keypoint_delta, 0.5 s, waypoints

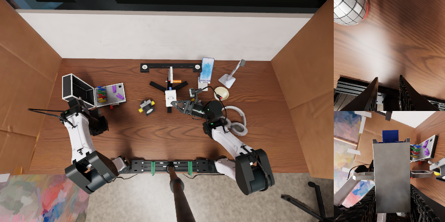R 51 642 267, -96 -1 29, 10 93 34, 36. L -316 767 163, 12 99 -1, 90 -10 41, 26. Camera 902, 2 94 33, 100 -2 0

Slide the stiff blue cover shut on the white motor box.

R501486535506536523495472485 L379521445471506500479497503
